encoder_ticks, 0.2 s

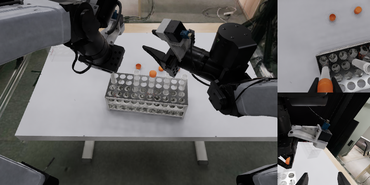R joints 18 79 27 51 -37 -27, 331 -18 232, 58 81 -1, 73 -52 44, 44. L joints -23 86 65 -43 -1 -1, 332 93 143, 40 -15 -90, -37 -93 -1, 20. Camera -56 14 549, 59 0 -81, 0 -100 0
2248,2952,2360,2630,1626,1740,44,1789,3028,2789,1555,2038,2040,20

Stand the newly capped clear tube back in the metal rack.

2248,2952,2360,2630,1626,1740,45,1788,3048,2782,1566,2040,2044,8
